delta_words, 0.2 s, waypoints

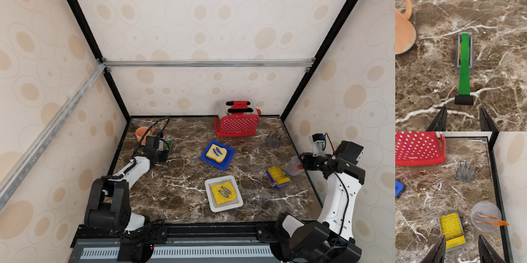R 480 637 384, 0 71 71, 100 0 0, 38. L -196 778 490, 7 78 62, 99 -1 -11, 38. Camera 879, 0 77 64, 100 0 0

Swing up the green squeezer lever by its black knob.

R right 0 tipaway 0 open 2 L right 2 down 2 away 11 tipaway 1 close 2
